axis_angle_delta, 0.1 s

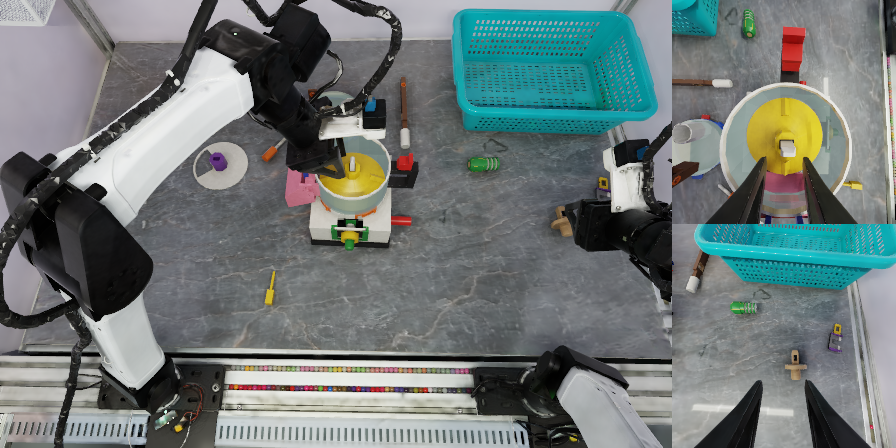R 263 -372 125, 65 3 -76, 5 -100 0, 43. L 331 16 160, -4 -47 -88, -100 1 4, 37. Camera 5 -2 693, 38 3 -92, 1 -100 -3

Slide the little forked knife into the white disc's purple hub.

right position: 1.0 -2.6 -0.2; rotation: -0.44 0.27 -0.86 2.2; gripper: 4.3
left position: 0.0 0.4 3.2; rotation: -0.94 -0.20 0.26 3.1; gripper: 3.7
